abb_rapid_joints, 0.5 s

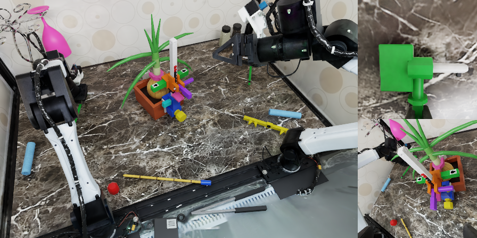R joints 38 49 69 -47 -5 34, 206 -125 348, 64 62 -45, 36 -76 -54, 94. L joints 2 132 104 -43 8 21, 513 312 24, 30 -11 -95, -33 -94 0, 9. Camera -237 166 730, 59 -21 -78, -34 -94 0
T_ROB_R: MoveAbsJ [38.0,49.0,68.9,-46.6,-4.8,33.7], vmax, fine, tool0;
T_ROB_R: g_MoveTo 94.5;
T_ROB_L: MoveAbsJ [2.1,132.2,103.9,-43.5,7.7,21.0], vmax, fine, tool0;
T_ROB_L: g_MoveTo 9.2;

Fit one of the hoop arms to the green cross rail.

T_ROB_R: g_MoveTo 94.6;
T_ROB_L: MoveAbsJ [-6.3,111.0,93.2,-40.1,-4.1,25.8], vmax, fine, tool0;
T_ROB_L: g_MoveTo 0.0;
